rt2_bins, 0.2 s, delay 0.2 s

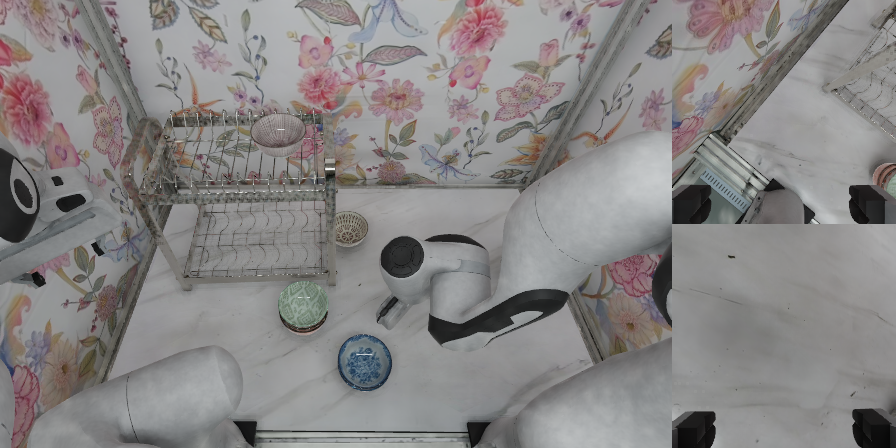R 293 -124 126, 28 -27 -92, 63 -67 38, 76. L 201 470 386, 0 0 -100, 64 -77 0, 78. Camera -129 54 880, 64 0 -77, 0 -100 0

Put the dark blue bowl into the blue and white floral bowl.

0 133 115 126 128 128 127 1 128 128 128 128 128 128 0
